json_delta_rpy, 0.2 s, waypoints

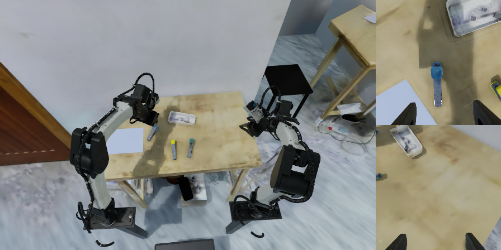R 357 -311 157, 55 55 -63, 70 -72 -2, 58. L 422 137 129, 32 -19 -93, -48 -88 1, 58. Camera -166 -30 959, 55 -1 -84, -5 -100 -2

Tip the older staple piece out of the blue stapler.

{"right": {"position": {"x": -0.1, "y": 0.3, "z": -0.3}, "rotation": {"roll": -0.2, "pitch": 0.0, "yaw": -0.1}}, "left": {"position": {"x": 2.4, "y": -1.9, "z": 26.6}, "rotation": {"roll": -1.4, "pitch": -3.7, "yaw": 0.1}}}
